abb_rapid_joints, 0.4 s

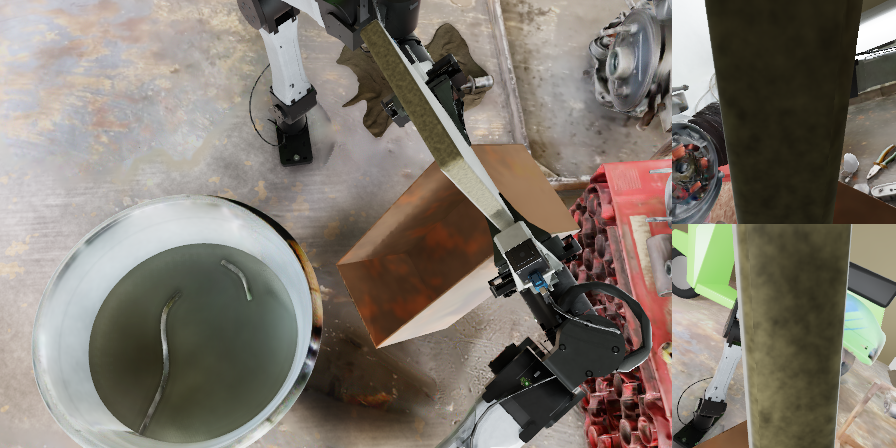R joints 32 91 107 5 -76 -6, 208 -73 551, -33 94 9, 86 26 44, 19. L joints -57 82 104 -19 17 25, 184 19 543, 26 -96 5, -86 -26 -44, 19. Camera -13 -329 1199, 6 38 -92, 99 -15 0
T_ROB_R: MoveAbsJ [32.4,91.3,107.1,5.4,-76.0,-5.5], vmax, fine, tool0;
T_ROB_R: g_MoveTo 18.7;
T_ROB_L: MoveAbsJ [-57.4,81.5,103.7,-18.7,17.3,25.3], vmax, fine, tool0;
T_ROB_L: g_MoveTo 18.7;

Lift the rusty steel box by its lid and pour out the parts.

T_ROB_R: MoveAbsJ [31.0,96.8,105.5,20.3,-80.3,5.9], vmax, fine, tool0;
T_ROB_R: g_MoveTo 0.0;
T_ROB_L: MoveAbsJ [-55.1,78.9,96.6,-13.7,17.9,23.0], vmax, fine, tool0;
T_ROB_L: g_MoveTo 0.0;
